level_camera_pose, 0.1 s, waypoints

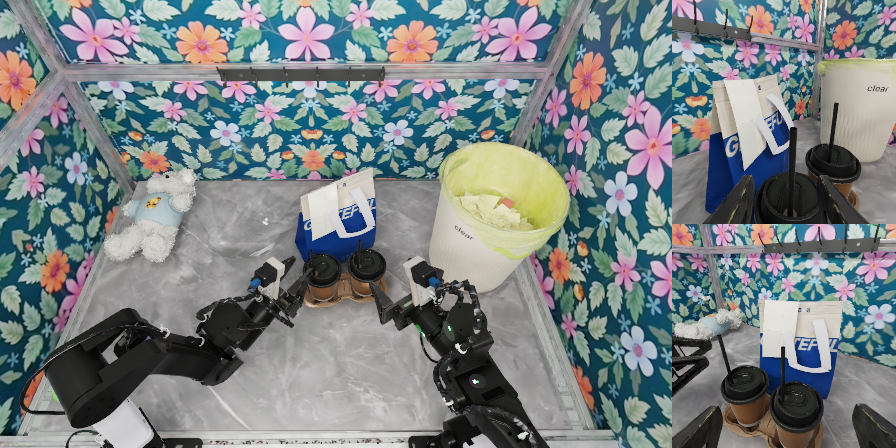R 113 644 384, -53 4 85, 85 -3 53, 90. L -73 690 429, 61 -16 77, 78 0 -62, 45. Camera 895, 0 78 62, 100 0 0
R528661346447504585585497553090 L482672357561484577578500438045

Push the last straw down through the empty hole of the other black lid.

R537658343449508586586498551091 L478670355562485577578500437046
